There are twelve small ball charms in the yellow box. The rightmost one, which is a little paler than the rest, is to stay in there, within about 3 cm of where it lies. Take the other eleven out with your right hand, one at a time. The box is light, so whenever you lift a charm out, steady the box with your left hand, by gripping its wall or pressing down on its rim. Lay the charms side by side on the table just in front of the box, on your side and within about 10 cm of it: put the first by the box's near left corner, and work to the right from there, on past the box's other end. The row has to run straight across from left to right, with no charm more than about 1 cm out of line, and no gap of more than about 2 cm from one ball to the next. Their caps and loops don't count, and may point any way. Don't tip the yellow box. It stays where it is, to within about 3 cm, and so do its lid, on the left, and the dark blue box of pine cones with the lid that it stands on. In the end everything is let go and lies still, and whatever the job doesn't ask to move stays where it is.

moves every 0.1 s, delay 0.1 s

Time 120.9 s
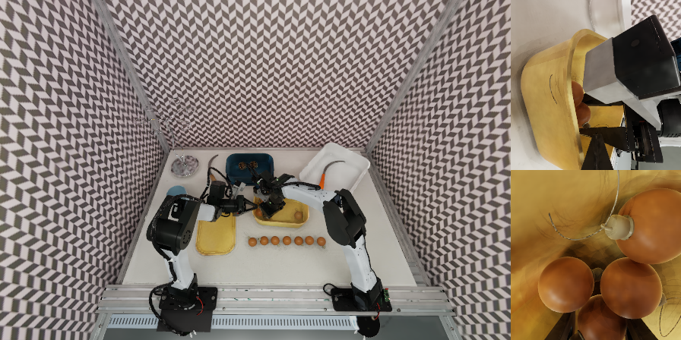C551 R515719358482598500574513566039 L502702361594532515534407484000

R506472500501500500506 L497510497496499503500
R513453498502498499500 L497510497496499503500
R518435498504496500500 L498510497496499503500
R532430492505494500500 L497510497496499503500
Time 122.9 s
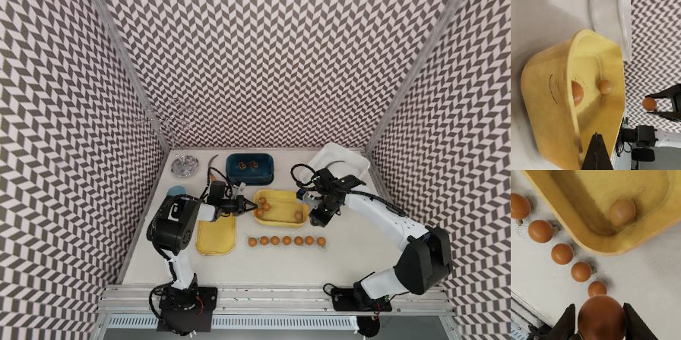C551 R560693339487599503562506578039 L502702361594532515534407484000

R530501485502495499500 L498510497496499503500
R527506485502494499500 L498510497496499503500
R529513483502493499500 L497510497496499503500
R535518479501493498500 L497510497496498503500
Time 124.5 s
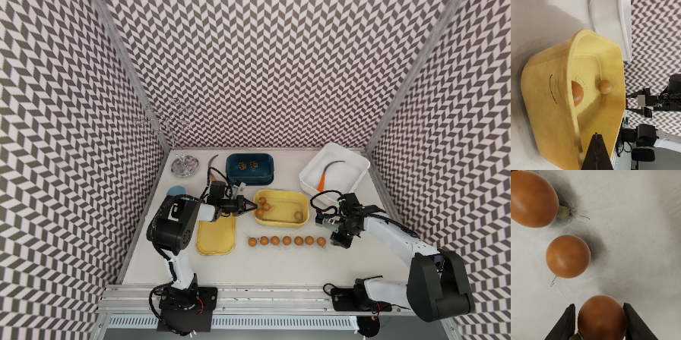C551 R582714328489599506551500586039 L502702361594532515534407484000

R497515500 L497510497496499503500
R497514500 L498510497496499503500
R497514500 L497510497496499503500
R498511500 L497510497496499503500
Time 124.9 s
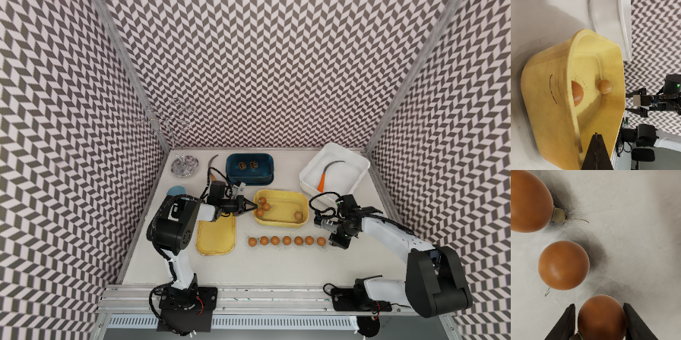C551 R582717328489599506550500587039 L502702361594532515534407484000

R499509499 L497510497496499503500
R499506499 L497510497496499503500
R499506498 L497510497496499503500
R499505497 L498510497496499503500
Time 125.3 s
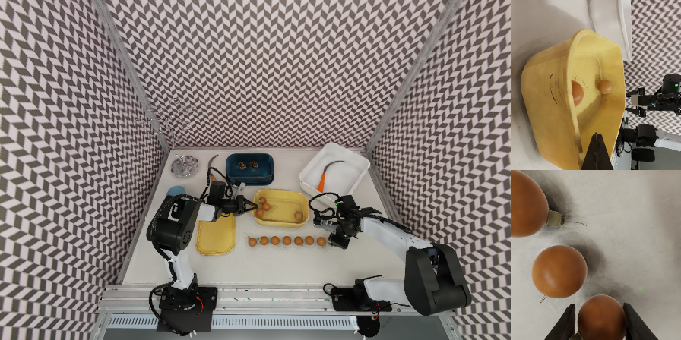C551 R581718329489599507550499587039 L502702361594532515534407484000

R499506497 L498510497496499503500
R500505497 L497510497496498503500
R500503498 L497510497496499503500
L497510497496499503500
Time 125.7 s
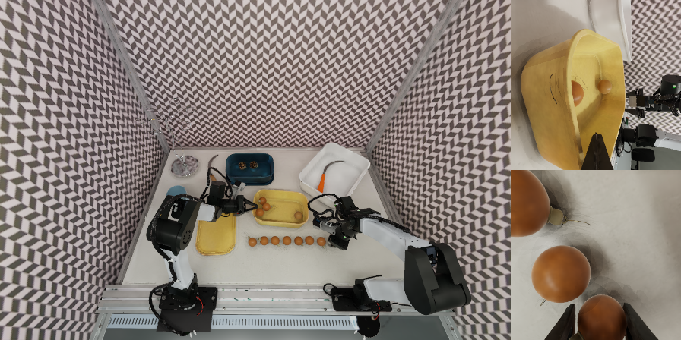C551 R581720328490599506549500587039 L502702361594532515534407484000

L497510497496498503500
L498510497496499503500
L498510497496499503500
L497510497496499503500
L497510497496499503500
R500499500500500501520 L497510497496499503500
R500499500500500501520 L497510497496498503500
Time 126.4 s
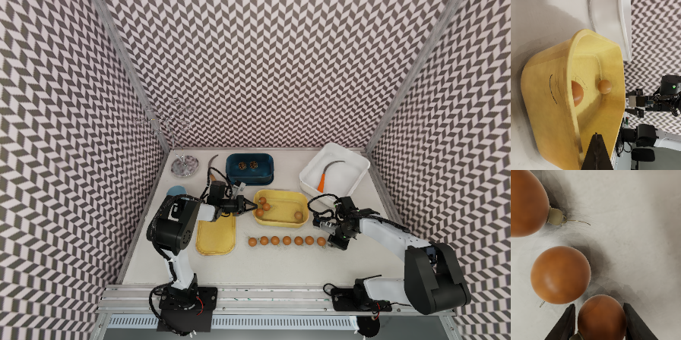C551 R581720328490599506549500587042 L502702361594532515534407484000

R501484499500500501512 L498510497496499503500
R502470499 L497510497496499503500
R496448503 L497510497496499503500
R490433509502499502500 L498510497496499503500
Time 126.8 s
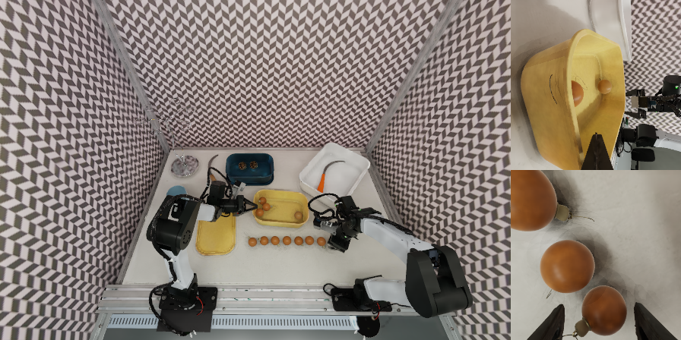C551 R581716328490599506549500587057 L502702361594532515534407484000

R480444512501498502500 L498510497496499503500
R472463510498497502500 L498510497496499503500
R467479509496497502500 L497510497496499503500
R475489508495500501500 L497510497496498503500
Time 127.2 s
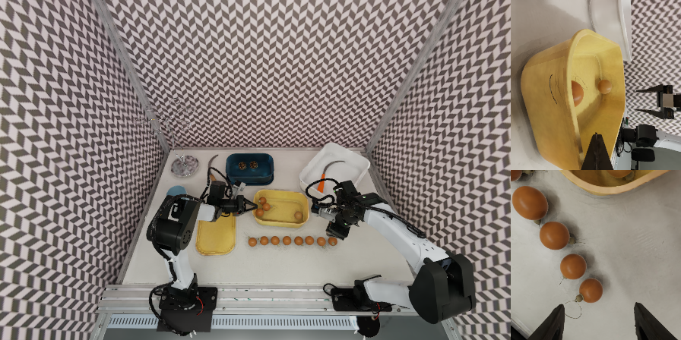C551 R574700334488599510546496589057 L502702361594532515534407484000

R473491515498500502500 L497510497496499503500
R469492519500500503500 L497510497496499503500
R462493524501499504500 L498510497496499503500
R468494521502500504500 L498510497496499503500
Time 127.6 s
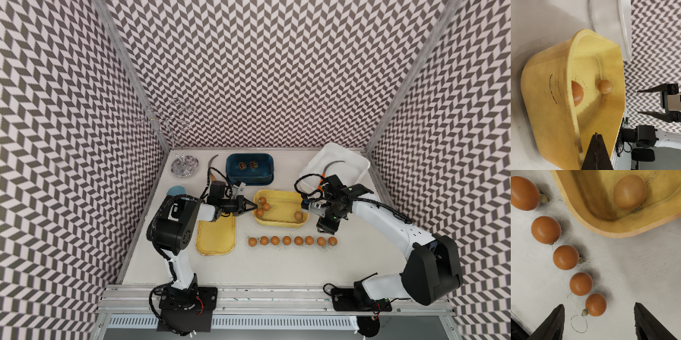C551 R566699338488599506543500590057 L502702361594532515534407484000

R467494524503500504500 L497510497496498503500
R464493525503500505500 L497510497496499503500
R457493530503499505500 L497510497496499503500
R465494526503499505500 L497510497496499503500
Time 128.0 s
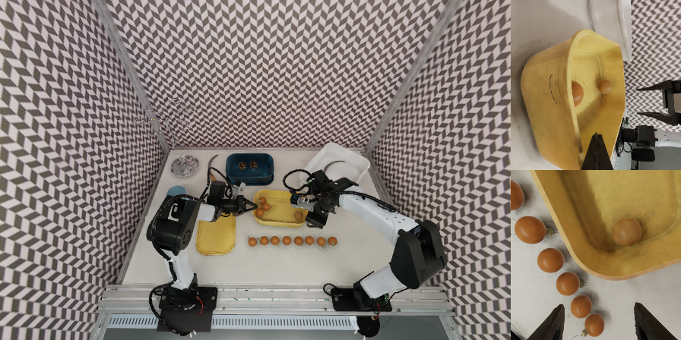C551 R556699343486599506541500591057 L502702361594532515534407484000

R465494525502499505500 L497510497496499503500
R464494525502499505500 L497510497496498503500
R457494528502498505500 L498510497496499503500
R465495521502498505500 L497510497496499503500
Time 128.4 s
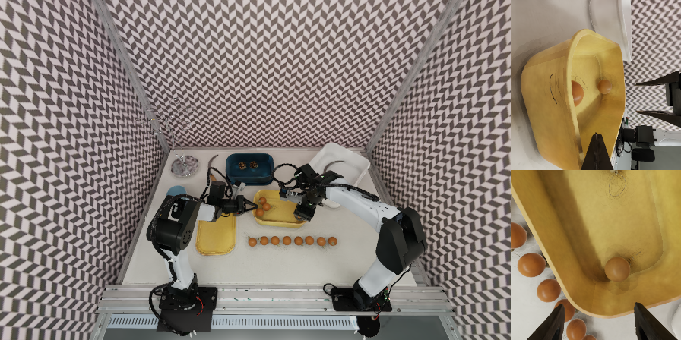C551 R545698351484598508539499592057 L502702361594532515534407484000

R465496521501498505500 L497510497496499503500
R464497522501498504500 L497510497496499503500
R460497525501498505500 L498510497496499503500
R465498520501498504500 L498510497496499503500
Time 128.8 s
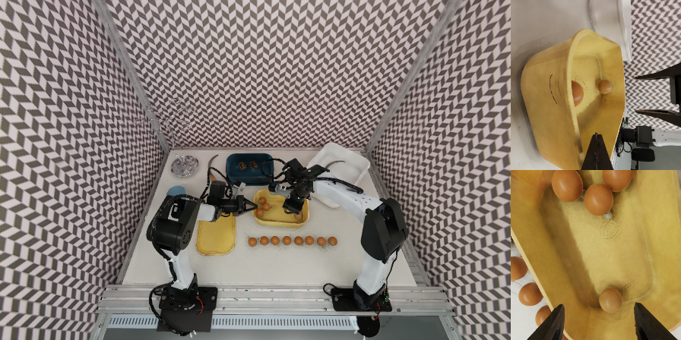C551 R535698358481598509537498593057 L502702361594532515534407484000

R473501514500499503500 L497510497496498503500
R478502512500499503500 L497510497496498503500
R480503511500499503500 L497510497496499503500
R482503509499499503500 L497510497496499503500
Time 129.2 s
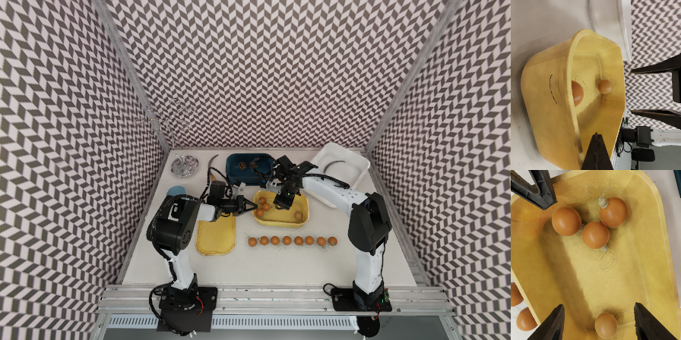C551 R527700363479597510535498593057 L502702361594532515534407484000

R483502509500499503500 L497510497496499503500
R484500508500499503500 L498510497496499503500
R486500507500499503500 L497510497496499503500
R486500507500499503500 L497510497496499503500
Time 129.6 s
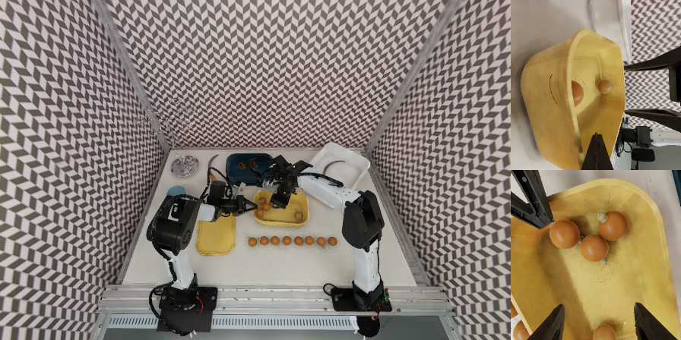C551 R523701365479597509535499594057 L502702361594532515534407484000

R487501507 L497510497496499503500
R487501506 L497510497496499503500
R489500504 L498510497496499503500
R492499503 L498510497496499503500
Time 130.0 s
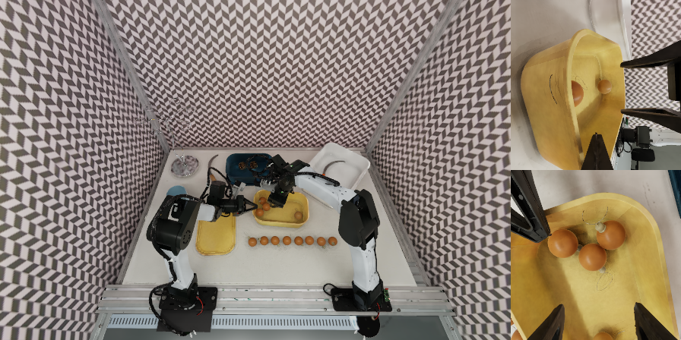C551 R521702366478597510534499594057 L502702361594532515534407484000

R493498502 L497510497496498503500
R493498503 L497510497496498503500
R494497503 L497510497496499503500
R494498503 L497510497496499503500
R495498502 L497510497496499503500
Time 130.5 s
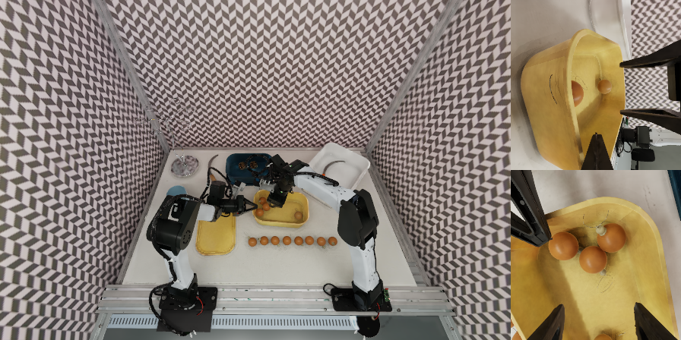C551 R520702367478597510534499594057 L502702361594532515534407484000

R497500501 L498510497496499503500
R498500500 L498510497496499503500
L497510497496499503500
L497510497496499503500
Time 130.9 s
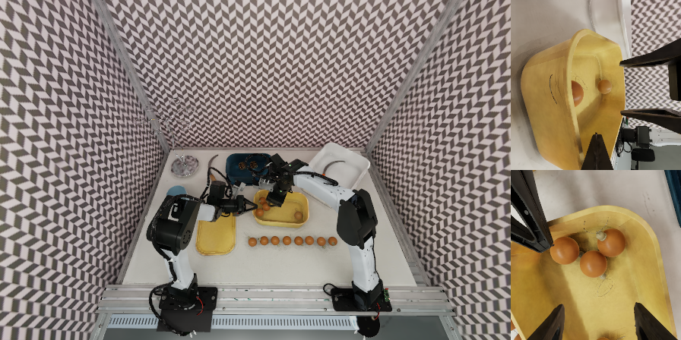C551 R519702367476597509534499594057 L502702361594532515534407484000

L497510497496499503500
L498510497496499503500
R496507500500499500495 L497510497496499503500
R491515499500499500495 L497510497496499503500
R488524500500499500491 L498510497496499503500
R487529502501500500491 L498510497496499503500
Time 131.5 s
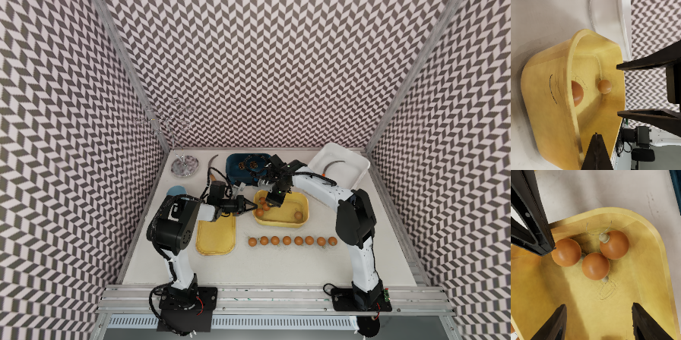C551 R518704367476597508533500594052 L502702361594532515534407484000

R491527502501501500491 L497510497496498503500
R495525503 L497510497496499503500
R497521504 L497510497496499503500
R498519504 L498510497496499503500
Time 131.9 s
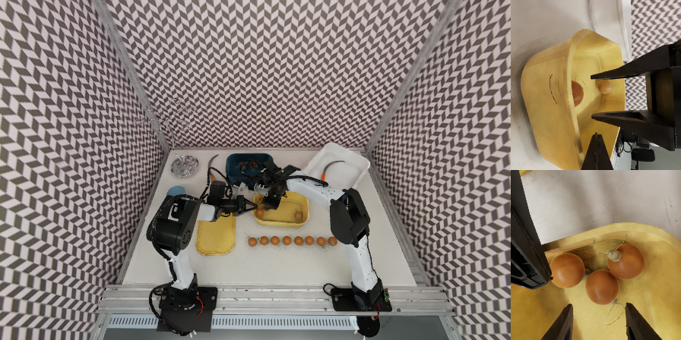C551 R514710367476597508533500594043 L502702361594532515534407484000

R499518502 L497510497496499503500
R500514501 L497510497496498503500
R500514501 L498510497496499503500
R500514501 L497510497496499503500
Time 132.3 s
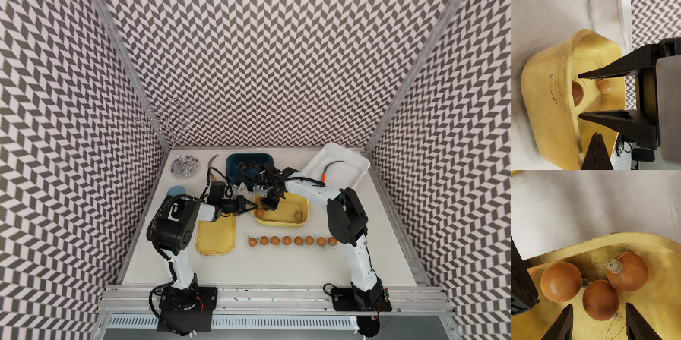C551 R513713367475596509534500594043 L502702361594532515534407484000

R501516501 L497510497496499503500
R501517500 L497510497496499503500
R502515500 L498510497496499503500
R502514500 L497510497496499503500
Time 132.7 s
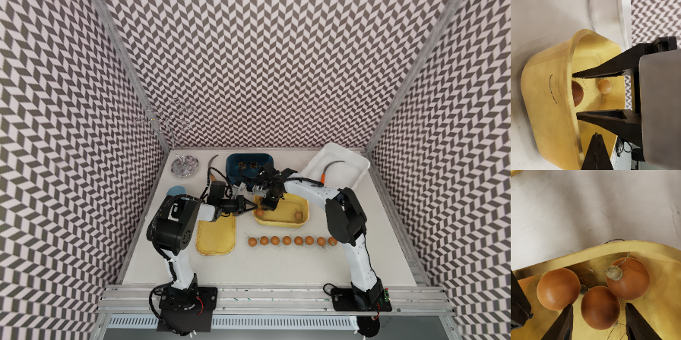C551 R513715368475596509534500594043 L502702361594532515534407484000

R502514499 L497510497496499503500
R503514498 L498510497496499503500
R503513498 L497510497496499503500
R503513498 L497510497496499503500
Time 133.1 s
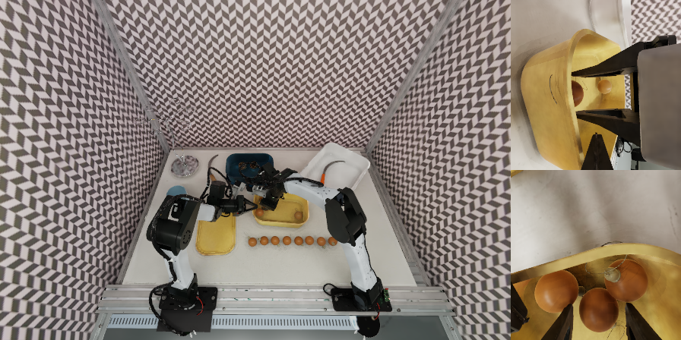C551 R513715368475596510534499594043 L502702361594532515534407484000

R503513497 L498510497496499503500
R501509499 L498510497496499503500
L497510497496498503500
R498492503 L497510497496498503500
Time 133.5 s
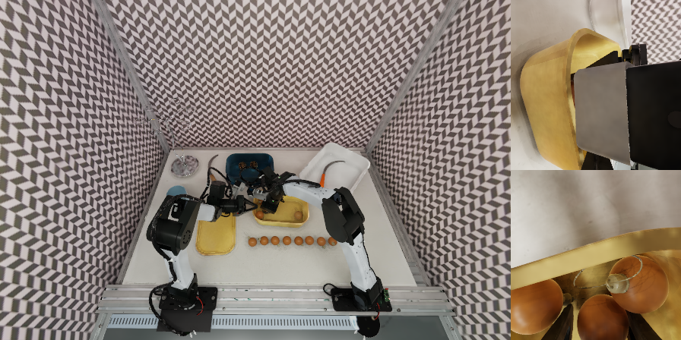C551 R514720367477597508534500594042 L502702361594532515534407484000

R499491503 L497510497496498503500
R499491503 L497510497496499503500
R499491503 L497510497496499503500
R499491503 L497510497496498503500
R499492503 L497510498496498503500
R499492503 L497510497496499503500
R499492502 L497510497496499503500
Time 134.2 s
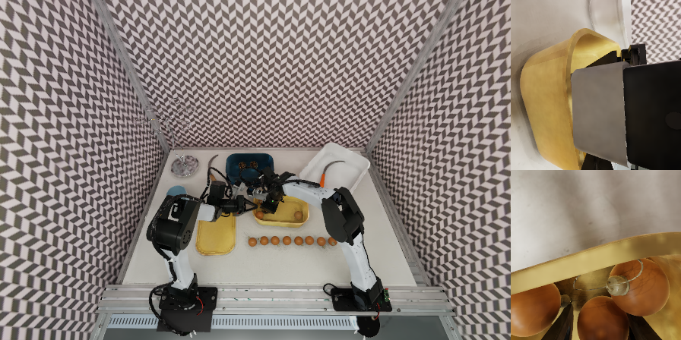C551 R513720367477597508534500594042 L502702361594532515534407484000

R500493502 L497510497496498503500
R500494502 L497510497496498503500
R499495502 L497510497496498503500
R500496501 L497510497496499503500
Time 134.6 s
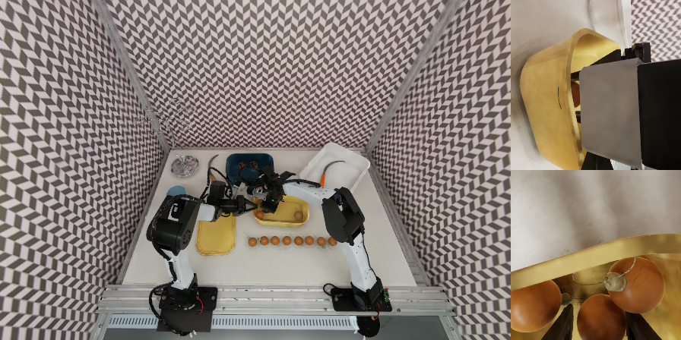C551 R513719367477597509534500594042 L502702361594532515534407484000

L498510497496499503500
L497510497496498503500
R501502500 L497510497496498503500
R501503499 L497510497496499503500
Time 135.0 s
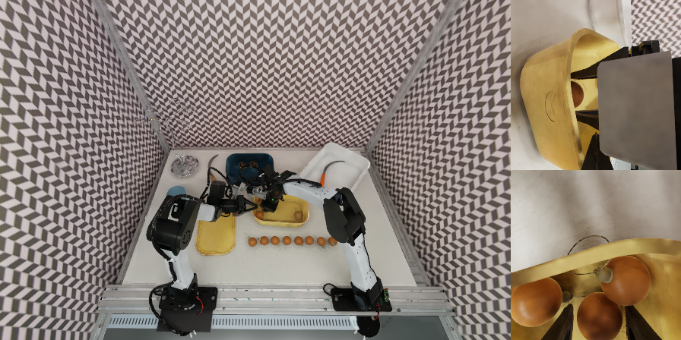C551 R513718368476597510534499594042 L502702361594532515534407484000

R501503499 L497510497496499503500
R501503499 L497510497496498503500
R501503499 L498510497496499503500
R501503499 L497510497496499503500
R501503499 L497510497496498503500
R501503499 L497510497496498503500
R501503499499500500495 L497510497496498503500
R501503499499500500495 L497510497496498503500
R501503499499500500491 L497510497496499503500
R501503499499500499491 L497510497496499503500
R501502499499500499491 L497510497496499503500
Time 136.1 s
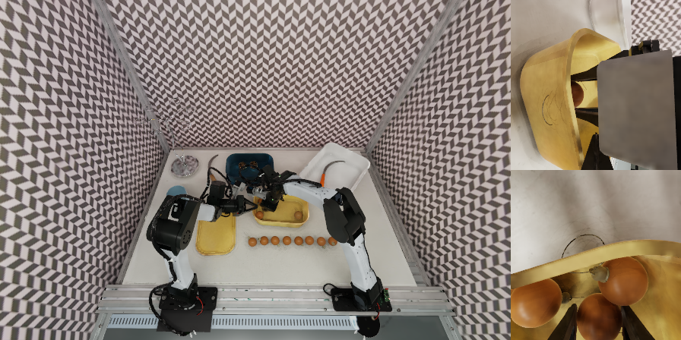C551 R513718368476597510534499594036 L502702361594532515534407484000

R501502499499500499491 L497510497496498503500
R501502499499500500495 L497510498496498503500
R501502499499500499495 L497510497496499503500
R505488498499500499495 L497510497496498503500
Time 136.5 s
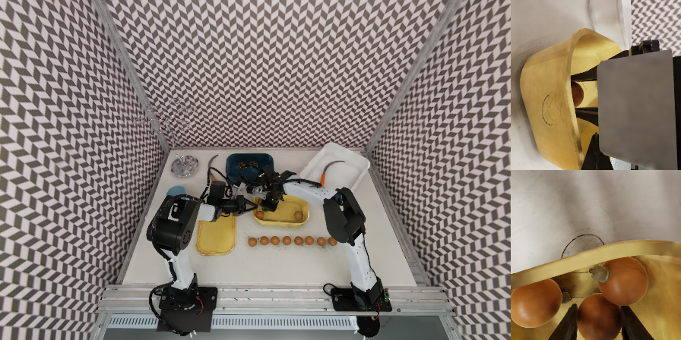C551 R513718368476597510534499594035 L502702361594532515534407484000

R509475496499500500506 L497510497496498503500
R518455492 L497510497496499503500
R524437490 L497510497496498503500
R536431486502499502500 L497510497496498503500
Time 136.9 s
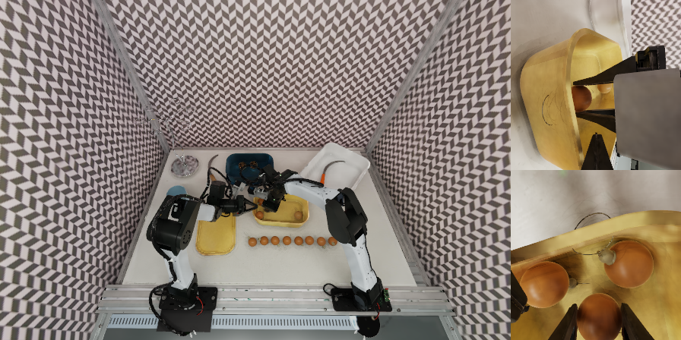C551 R516714365478597507534501594035 L502702361594532515534407484000

R547436481 L497510497496499503500
R550459476 L497510497496499503500
R549481472497498499500 L497510497496498503500
R544495473497498499500 L497510498496498503500
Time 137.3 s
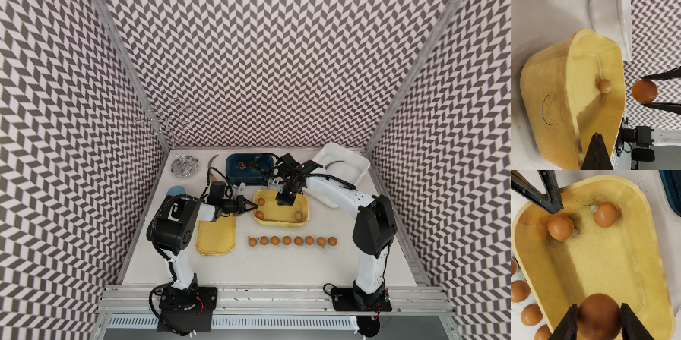C551 R529695361476596512535497594035 L502702361594532515534407484000

R529499480498497500500 L497510498496498503500
R528496482 L497510497496499503500
R529494484501497502500 L497510497496498503500
R535495480 L498510497496499503500
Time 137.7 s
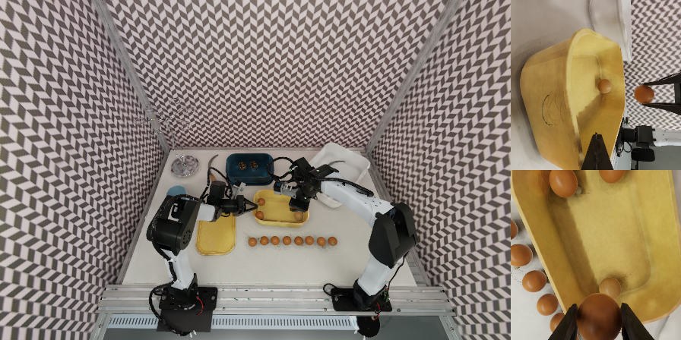C551 R541695354478597509535499594035 L502702361594532515534407484000

R527494487 L497510497496498503500
R526495486501498502500 L497510498496498503500
R528497484500498502500 L497510497496498503500
R535499479499498502500 L497510497496499503500
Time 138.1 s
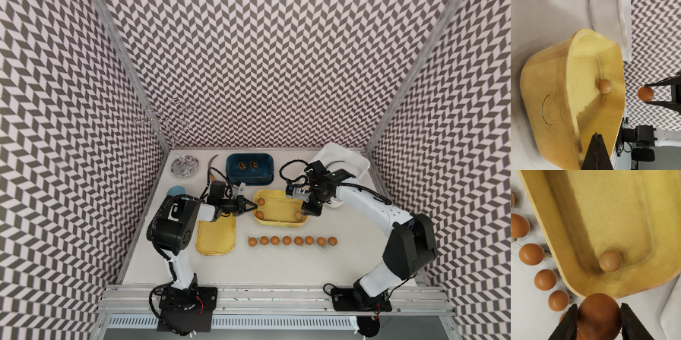C551 R552694350478597510535499594035 L502702361594532515534407484000

R527497484500498502500 L497510497496499503500
R527496483500497502500 L497510497496498503500
R529498481500496502500 L497510497496498503500
R535500476499496502500 L497510497496499503500
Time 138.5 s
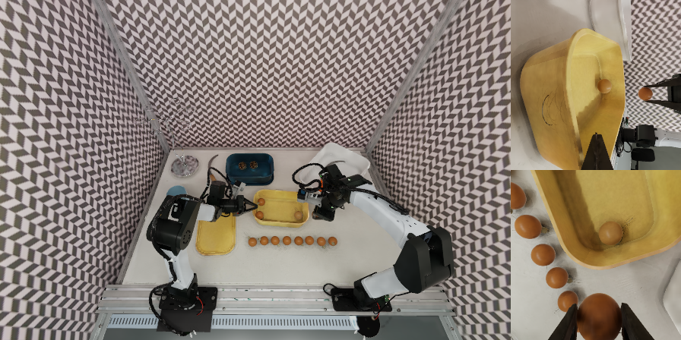C551 R562694345477597511536498593035 L502702361594532515534407484000

R527499480499497501500 L497510497496499503500
R525498480499496501500 L497510497496498503500
R527499479498496502500 L497510497496498503500
R536501475498497502500 L497510497496498503500
